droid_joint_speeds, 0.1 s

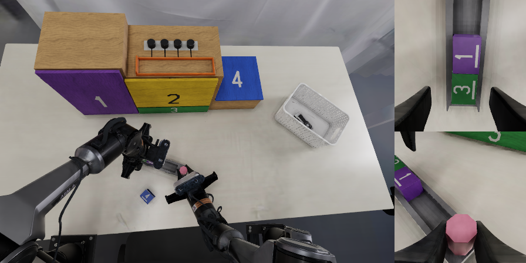R joints 77 111 -27 60 -48 -12, 221 -25 40, 76 32 -57, 40 -92 1, 24. L joints -34 106 -64 -2 51 79, 279 106 54, 2 -2 -100, -93 36 -2, 55. Camera 150 -6 707, 29 -10 -95, -5 -99 9

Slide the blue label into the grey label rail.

[0.00, 0.00, 0.00, 0.00, 0.00, 0.00, 1.00, -0.20, -0.47, 0.44, 0.00, -0.09, 0.32, 0.44]
